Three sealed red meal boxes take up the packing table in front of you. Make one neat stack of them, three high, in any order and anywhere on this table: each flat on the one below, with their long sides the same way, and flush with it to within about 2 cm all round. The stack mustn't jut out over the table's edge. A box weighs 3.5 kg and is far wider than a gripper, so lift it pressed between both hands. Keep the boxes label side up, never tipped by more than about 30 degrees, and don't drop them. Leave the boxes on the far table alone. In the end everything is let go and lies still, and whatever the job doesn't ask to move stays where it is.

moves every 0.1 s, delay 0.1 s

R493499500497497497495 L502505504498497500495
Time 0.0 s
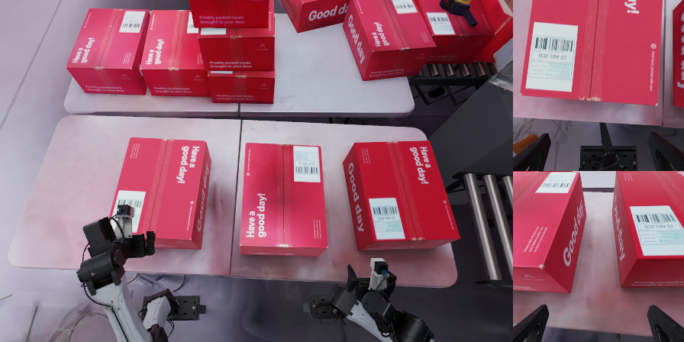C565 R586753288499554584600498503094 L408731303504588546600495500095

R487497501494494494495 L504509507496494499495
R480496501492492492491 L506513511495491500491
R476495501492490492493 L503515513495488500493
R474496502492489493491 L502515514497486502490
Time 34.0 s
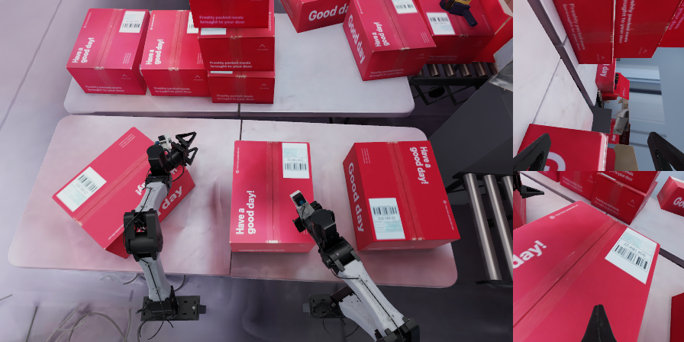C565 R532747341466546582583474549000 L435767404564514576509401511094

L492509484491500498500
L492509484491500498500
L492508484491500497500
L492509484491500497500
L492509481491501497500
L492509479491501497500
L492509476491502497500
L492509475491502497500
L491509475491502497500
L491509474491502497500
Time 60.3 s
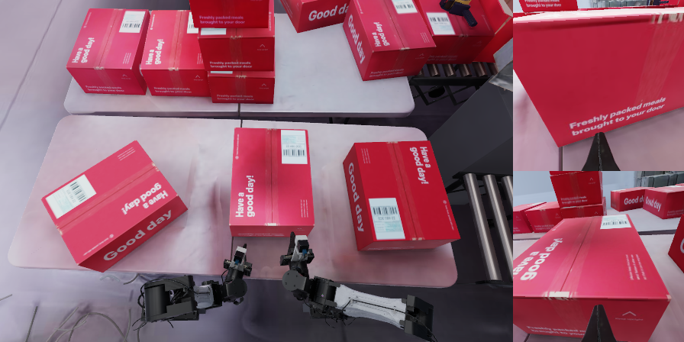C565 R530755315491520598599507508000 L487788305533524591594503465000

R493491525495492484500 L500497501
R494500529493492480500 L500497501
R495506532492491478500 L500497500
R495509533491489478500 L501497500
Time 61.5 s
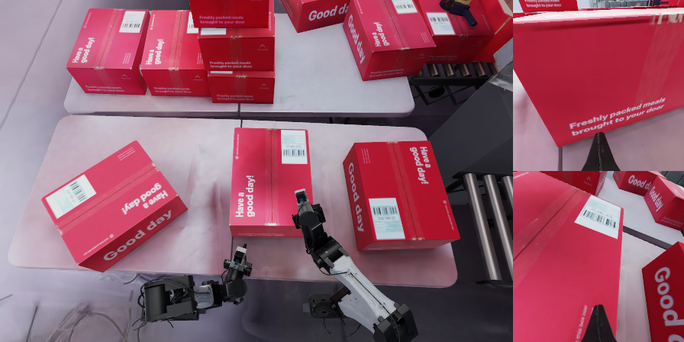C565 R543756347500547589592465519000 L487788305533524591594503465000

R506503521494486492500 L501497500
R507504520495486494500 L500497500
R511503521495486494500 L500497500
R510502520496488496500 L500497500
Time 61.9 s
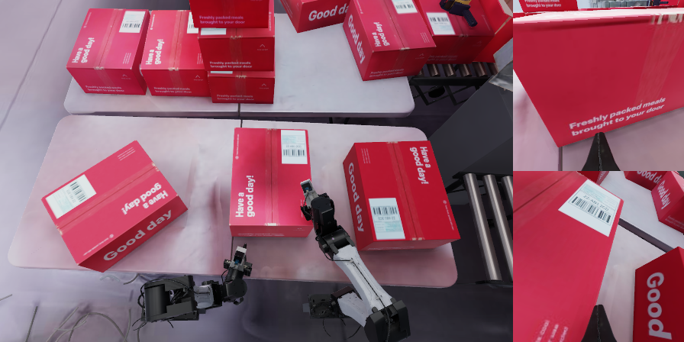C565 R550758354498554584587459528000 L487788305533524591594503465000

R515501521497488496500 L500497500
R517501520497487496500 L500497500
R513500518498487497500 L500497500
R519500518498488497500 L500497500
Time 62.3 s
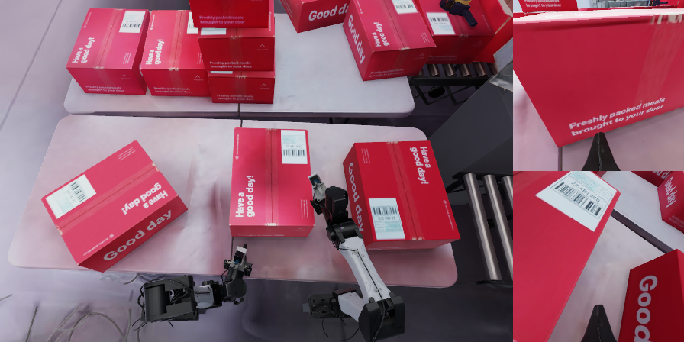C565 R560760360498558581584457533000 L488788305533524591594503465000

R520500517498486498500
R513500515499487499500
R514502513499486500500
R512505510498483501500
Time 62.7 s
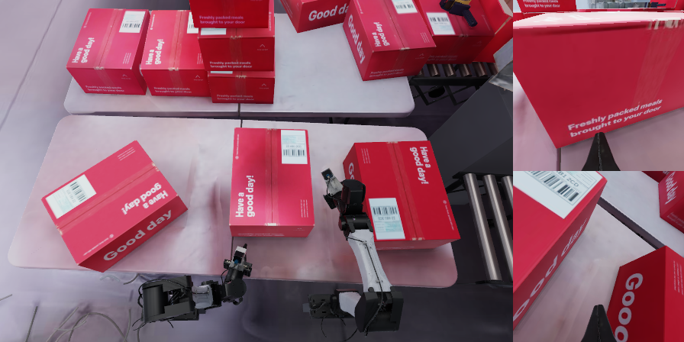C565 R570761364496561579581456538000 L488787305534523591593501464000

R507509506497480503500
R504512503497479505500
R488515495496476508500
R479516492495474510500
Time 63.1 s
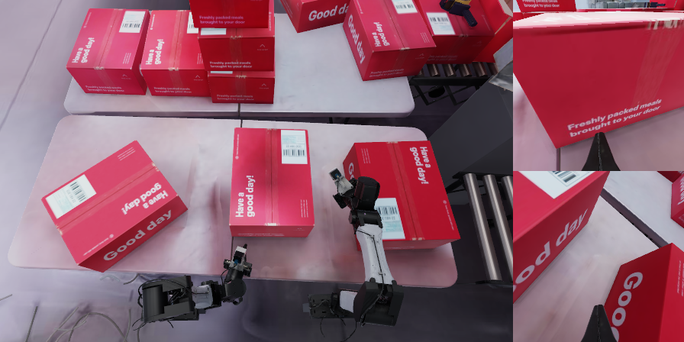C565 R576765364487564575577459548000 L488787305535523591593501464000

R474514488496474513500
R474513486496474515500
R474510484497476517500
R474510482497476518500
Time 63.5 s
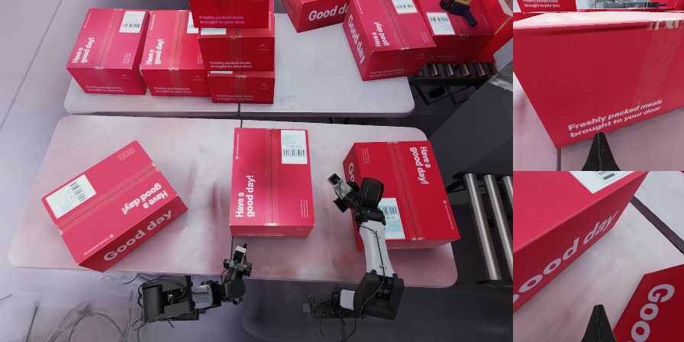C565 R571770361467566567570470565000 L488787305534523591593501464000

R474507480498477520500
R475506478498478521500
R477504477499479522500
R478503476499480524500
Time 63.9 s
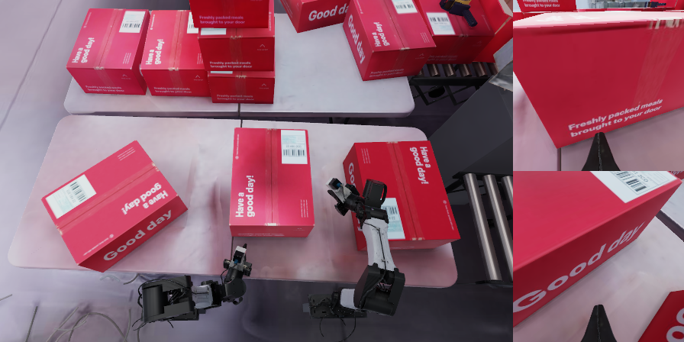C565 R566771357447561559562480576000 L488787305534524591593502464000

R480500476499482525500
R481496476500483526500
R479505481500485521500
R477513486500487516500
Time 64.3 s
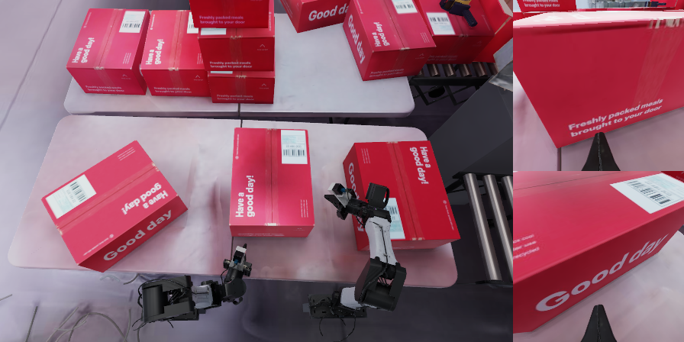C565 R563771352430551551554490584000 L488787305534524591593502464000

R480515490500490512500
R482514493502491509500
R484511496503492508500
R485511496503492507500
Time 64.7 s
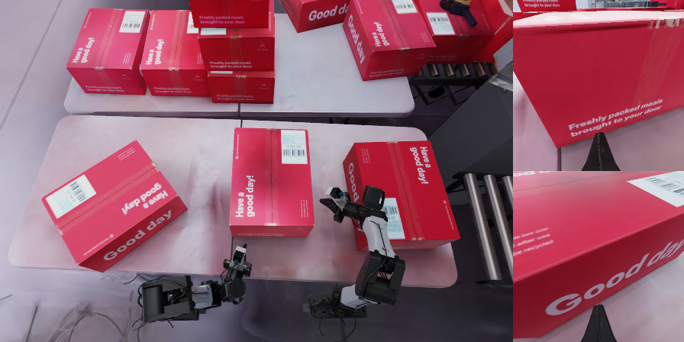C565 R559776349424547545549495587000 L488787305534524591593502464000

R486511496502493507500
R487509495502493506500
R486505495502493506500
R486502495501493507500
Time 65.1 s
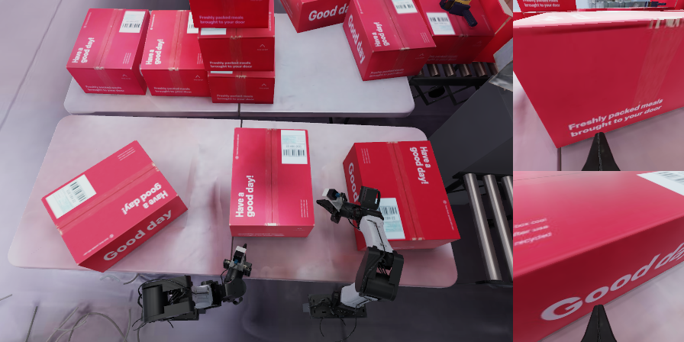C565 R557780350423546543546494588000 L488787305534524591593502464000

R485501494501493507500
R485500494500493507500
R487500494500494507500
R490500495500495507500
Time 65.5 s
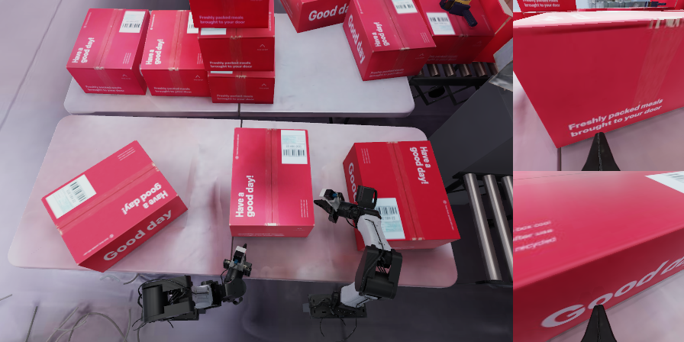C565 R554780349421546541544494590000 L488787305534524591593502464000

R493499495500496507500
R493499495500496507500
R493500495500496507500
R493500495499496507500
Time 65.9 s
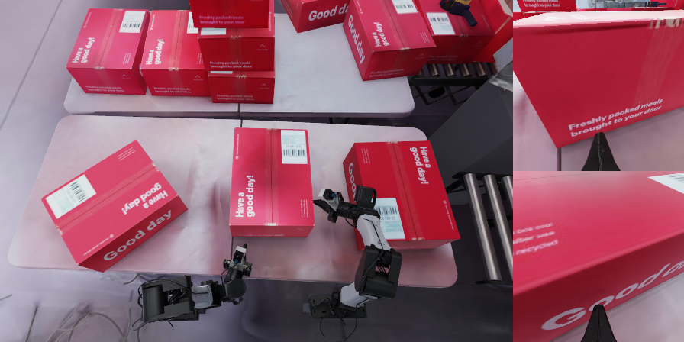C565 R554780350421546541543493590000 L488787305534524591593502464000

R493500494499496507500
R493500494499496507500
R493500494499496507500
R493500494499496507500
R493500494499496507500
R493500494499496507500
R494500495499496506500
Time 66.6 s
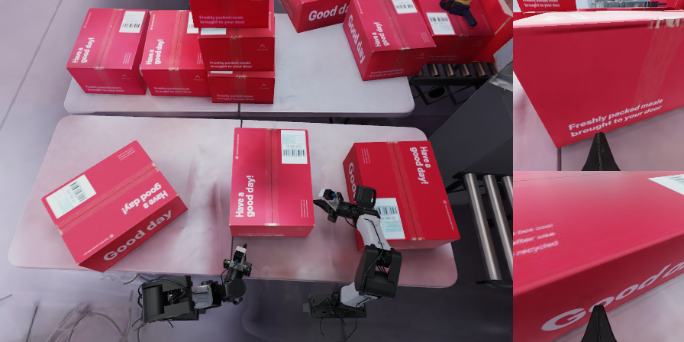C565 R554780349420545541543494590000 L488787305534524591593502464000

R495499495500497505500
R497499497500498503500
R498498497
R498498498
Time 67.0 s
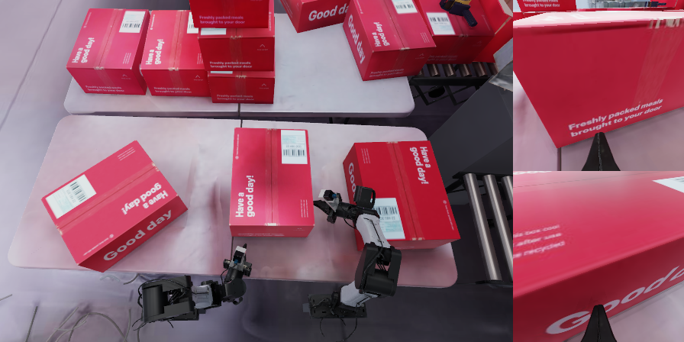C565 R553780349418542539541496591000 L488787305534524591593502464000

R499499498
R499499498
R499499499
R499499499
R499499498
R499499498
R499499499
R499499499
R496496495500497503500
R491493491499495505500
R488491488499494507500
R484490487498493508500
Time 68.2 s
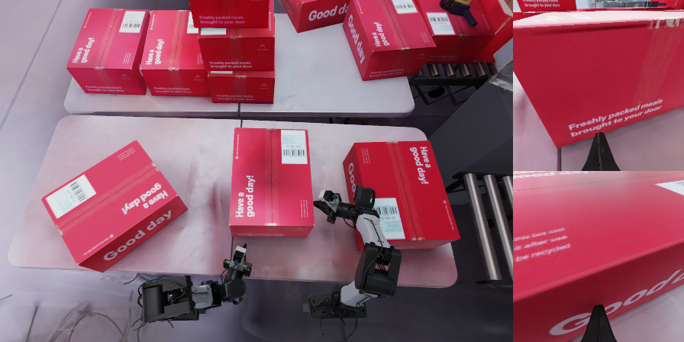C565 R552780348417541538540496592000 L488787305534524591593502464000

R479488484497491510500
R475486481497490512500
R470484478496488514500
R466481475495486516500
R463482475496486517500
R461483476496485517500
R458483476497484518500
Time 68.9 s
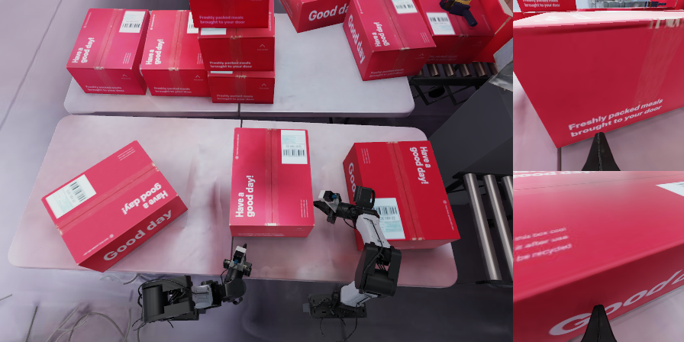C565 R552780348417541538540495592000 L488787305534524591593502464000

R456484476498483518500
R455484475498483518500
R455484475498482518500
R454485475499482517500
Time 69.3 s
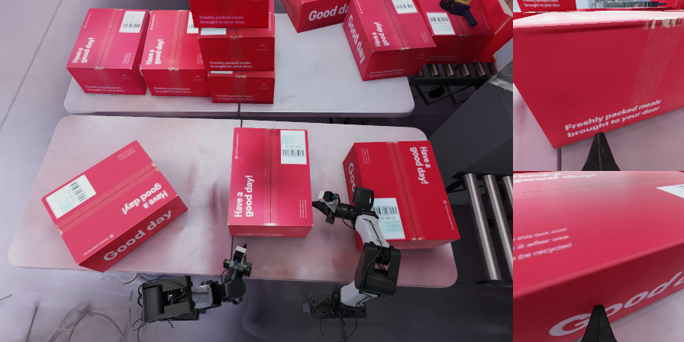C565 R551780348416538537539496592000 L488787305534524591593502464000

R451485475499481517500
R453485475500481517500
R456485476500481516500
R459486477500482516500
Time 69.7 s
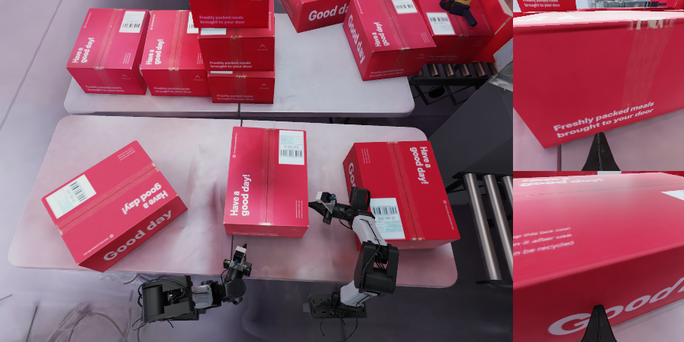C565 R547780347413534535536496593000 L488787305534524591593502464000

R461486479500483515500
R460487479500483514500
R460487480501483513500
R459487480501483512500
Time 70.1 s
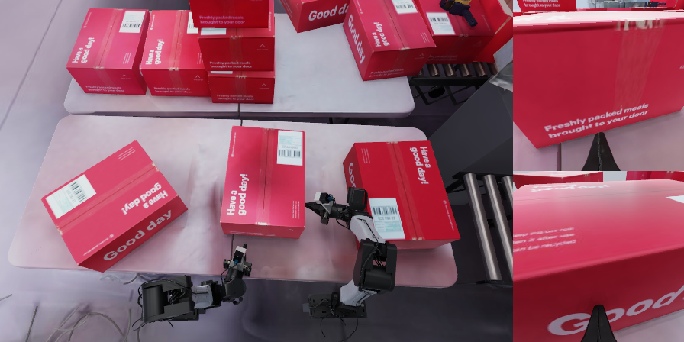C565 R545780346410530532533497594000 L488787305534524591593502464000

R457488480501482512500
R459488480502482512500
R464488481502483511500
R462486480502482511500
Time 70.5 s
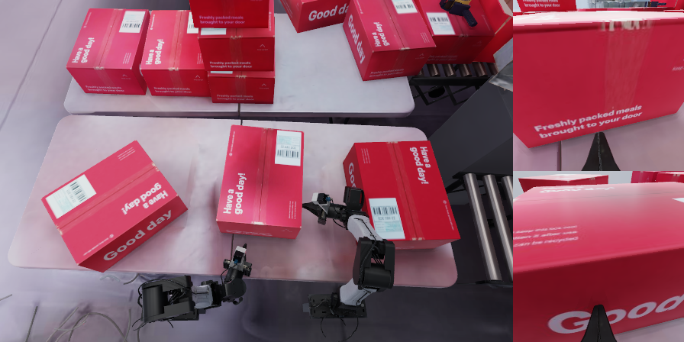C565 R542780346408528529530498595000 L488787305534524591593502464000

R463487483502484511500
R463487483502486509500
R464487484502487508500
R500500500500500500500
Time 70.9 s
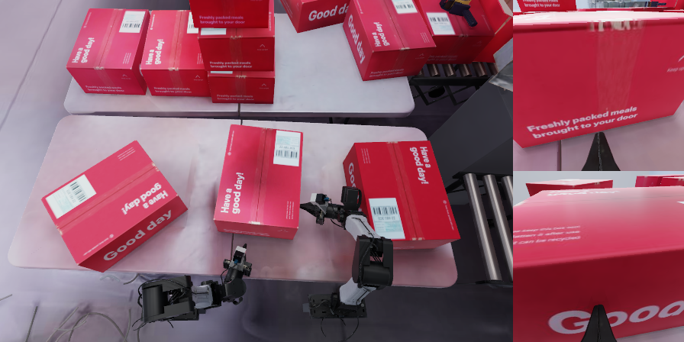C565 R540780345407525526527498596000 L488787305534524591593502464000

R500500500
R501498502
R501498502
R501498502
R501498502
R501498502
R501498502
R501498502
R501498502
R501498502
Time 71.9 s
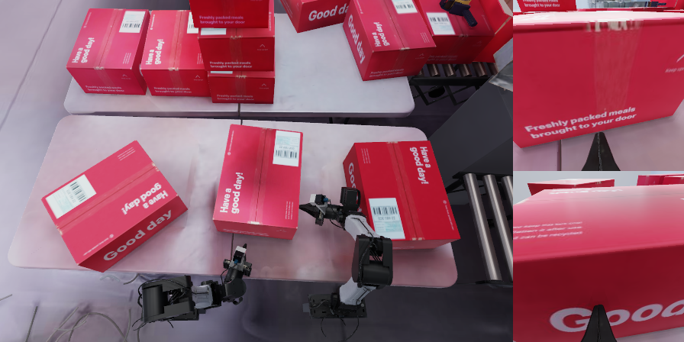C565 R539781344407525525526499597000 L488787305534524591593502464000

R501498502
R501498502
R501498502
R501498502
R501498502
R501498502
R501498501
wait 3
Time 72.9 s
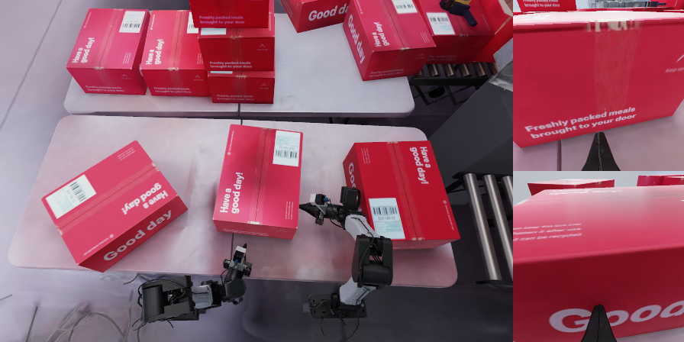C565 R539781345407525525526499597000 L488787305534524591593502464000

R505488501502502500500 L502504504497505504500
R510476501503504499500 L504507508495509508500
R514465501506506498500 L505510509492514512500
R517457502509507498500 L507514506491518514500
R515457502511506496500 L508517501490521515500
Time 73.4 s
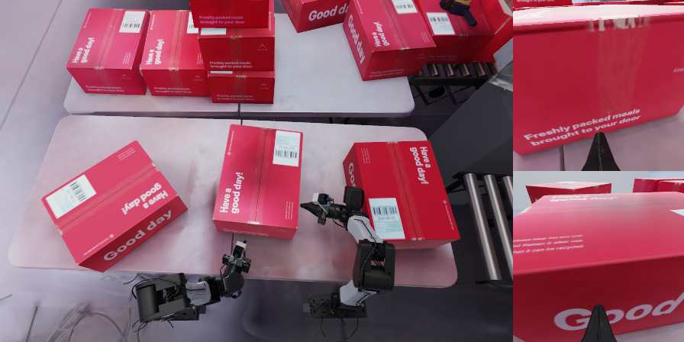C565 R542775345407524529529496596000 L487787309537529588592504460000

R512462502512505495500 L508520498489522516500
R505465500512504493500 L506521494489523515500
R498467497513504492500 L505520492489524514500
R487470491511502491500 L504519489489524512500
